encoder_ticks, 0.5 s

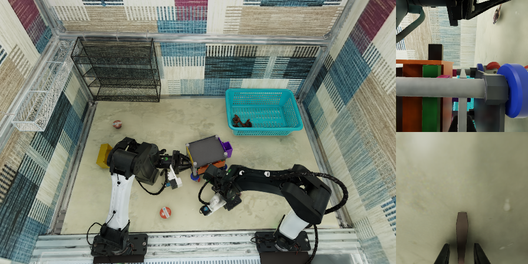R joints 54 93 49 -46 1 -68, 152 -100 15, 0 -1 -100, 85 53 0, 25. L joints -19 130 42 89 76 90, 300 28 78, -8 -100 0, -1 0 -100, 6. Camera -168 33 982, 57 -3 -82, -2 -100 1
2663,3108,2611,1526,2062,1270,25,1828,3531,2522,3058,2907,3073,6

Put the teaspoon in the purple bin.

2666,3112,2612,1525,2062,1277,16,1828,3531,2522,3058,2907,3073,0
